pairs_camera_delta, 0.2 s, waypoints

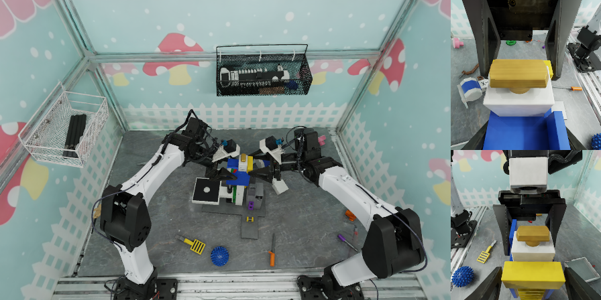R 89 48 757, -96 9 25, 10 -77 63, 67. L 29 66 782, 86 38 34, -10 77 -63, 67. Camera 892, 0 -63 -77

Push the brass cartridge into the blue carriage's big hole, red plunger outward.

R: position x=+3 y=+0 z=+0 rotation rx=-0.1 ry=+0.2 rz=+0.1 grip=-1 | L: position x=-2 y=-1 z=+0 rotation rx=+0.2 ry=-0.3 rz=-0.5 grip=+1
